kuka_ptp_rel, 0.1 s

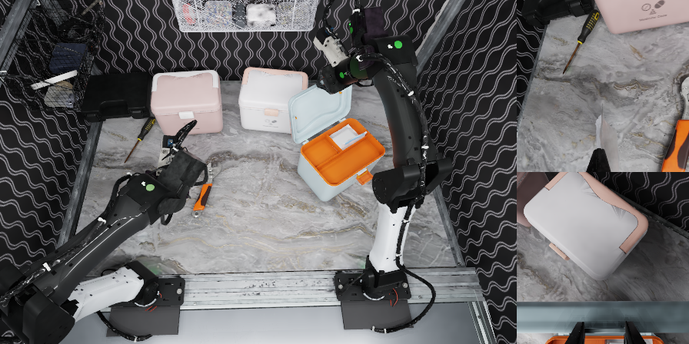R joints 11 120 141 -77 -13 -18, 477 -178 295, 49 32 -81, 54 -84 -1, 31. L joints -36 65 52 -52 -40 -26, 264 244 183, 64 33 -69, 11 -93 -34, 1. Camera -99 17 897, 46 -2 -89, -3 -100 1

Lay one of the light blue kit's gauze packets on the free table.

R: GRIP(27.2)
L: PTP_REL {A1 5.58, A2 0.57, A3 -1.10, A4 1.95, A5 -0.44, A6 1.18}
L: GRIP(0.0)
